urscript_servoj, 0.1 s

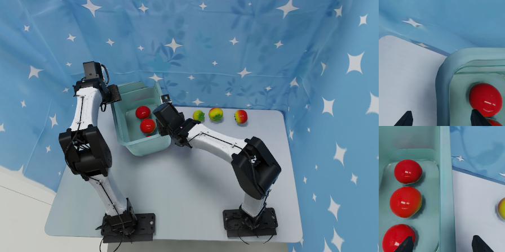R joints 46 99 73 -19 20 23, 371 68 164, 70 23 -67, 27 -96 -5, 61. L joints 11 112 101 -48 1 -6, 490 321 176, 51 9 -85, 27 -96 6, 60. Camera -121 -13 915, 52 0 -85, -4 -100 -2
servoj([0.7958, 1.7301, 1.2661, -0.3297, 0.3469, 0.3934]) # right
rq_move(90) # right
servoj([0.1899, 1.9602, 1.7640, -0.8316, 0.0122, -0.1091]) # left
rq_move(92) # left

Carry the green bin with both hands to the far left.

servoj([0.7884, 1.7441, 1.2384, -0.2440, 0.3437, 0.3723]) # right
rq_move(93) # right
servoj([0.1780, 1.9672, 1.7070, -0.7817, 0.0013, -0.1261]) # left
rq_move(94) # left
